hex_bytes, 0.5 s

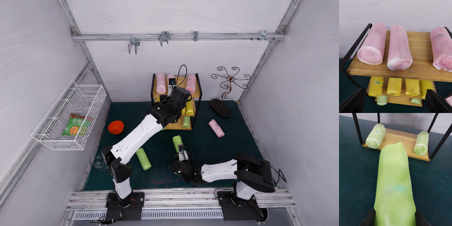R 65 803 369, -16 43 89, 98 -8 21, 40. L 11 487 536, -4 35 94, 100 -2 5, 79. Camera 892, -1 76 65, 100 1 0

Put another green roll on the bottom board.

7F87AAA686528898BCFFF8177EA7487C87FE818225
